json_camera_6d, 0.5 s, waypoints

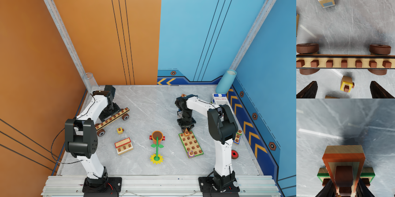R 245 212 922, 9 83 56, 97 -21 16, 31. L -244 113 899, -14 50 85, 77 -49 41, 85. Camera 871, -1 -65 -76
{"right": {"position": [0.245, 0.212, 0.922], "rotation": [-0.247, -0.523, 0.816, 0.965, -0.207, 0.160], "gripper": 0.031}, "left": {"position": [-0.244, 0.113, 0.899], "rotation": [-0.624, -0.713, 0.319, 0.769, -0.490, 0.411], "gripper": 0.085}}

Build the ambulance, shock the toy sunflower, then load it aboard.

{"right": {"position": [0.245, 0.164, 0.863], "rotation": [-0.255, -0.577, 0.776, 0.965, -0.200, 0.168], "gripper": 0.000}, "left": {"position": [-0.243, 0.113, 0.899], "rotation": [-0.624, -0.713, 0.318, 0.769, -0.490, 0.410], "gripper": 0.084}}
